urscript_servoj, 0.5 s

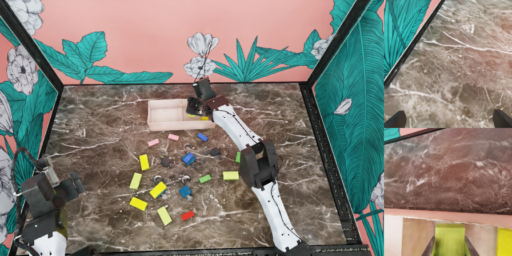R joints 26 151 136 -38 -5 32, 585 -19 46, 52 33 -79, 1 -92 -38, 28. L joints 21 46 30 -26 1 0, 247 411 139, 68 30 -67, 41 -91 0, 91. Camera -10 3 920, 49 -2 -87, -3 -100 0
servoj([0.4522, 2.6413, 2.3810, -0.6618, -0.0838, 0.5545]) # right
rq_move(176) # right
servoj([0.3614, 0.7980, 0.5260, -0.4541, 0.0112, -0.0041]) # left
rq_move(0) # left

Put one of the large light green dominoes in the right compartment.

servoj([0.4522, 2.6413, 2.3823, -0.6618, -0.0838, 0.5545]) # right
rq_move(146) # right
